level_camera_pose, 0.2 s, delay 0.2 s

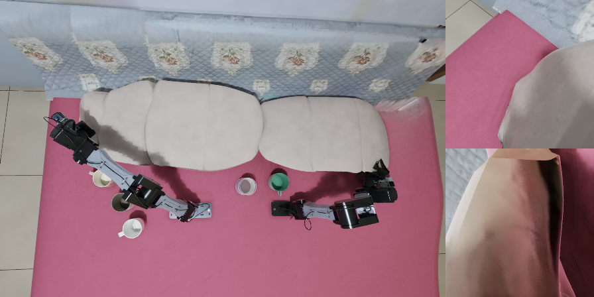R 822 1111 108, 34 29 89, -13 96 -26, 92. L -517 1036 238, -48 69 54, 74 -1 68, 0. Camera 1220, 9 98 15, 100 -9 0
R705778277534529589487596474092 L371759309452569554574499568000

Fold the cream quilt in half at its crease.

R701775266534529590487596474092
